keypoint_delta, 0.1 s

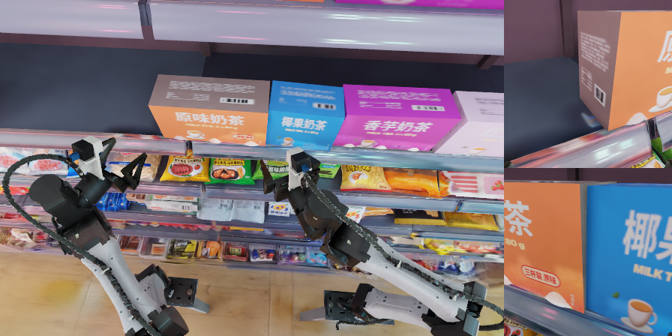R 75 569 349, -36 2 93, 93 -2 36, 93. L -295 566 370, 47 0 88, 88 -1 -47, 93. Camera 894, 1 87 49, 100 -1 0

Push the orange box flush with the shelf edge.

done
